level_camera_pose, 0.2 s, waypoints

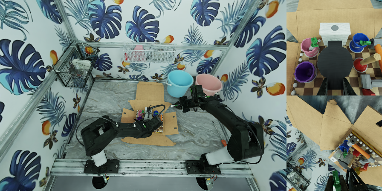R 241 677 485, -58 72 37, 21 58 -79, 10. L 54 768 414, 7 67 74, 99 1 -10, 23. Camera 854, 2 76 64, 100 -3 0
R560669371442572537521558421010 L514692353507567574599501490023

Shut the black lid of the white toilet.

R560669371443573538521558421003 L513693353507567574599502489033
